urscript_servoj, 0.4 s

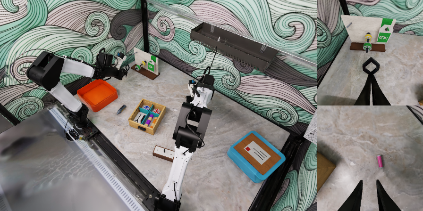R joints 22 130 107 -44 -18 -29, 475 -60 83, 24 43 -87, 82 -57 -5, 31. L joints 14 78 33 10 6 1, 373 372 124, 82 8 -56, 13 -99 5, 5. Camera -96 -360 821, 46 44 -77, 69 -72 0
servoj([0.3826, 2.2735, 1.8694, -0.7640, -0.3225, -0.5074]) # right
rq_move(171) # right
servoj([0.2482, 1.3677, 0.5778, 0.1802, 0.1113, 0.0126]) # left
rq_move(241) # left

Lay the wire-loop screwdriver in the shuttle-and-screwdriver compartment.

servoj([0.3160, 2.4260, 2.0054, -0.7261, -0.4258, -0.6986]) # right
rq_move(167) # right
servoj([0.0375, 1.2701, 0.6832, -0.2720, -0.0598, -0.1686]) # left
rq_move(255) # left
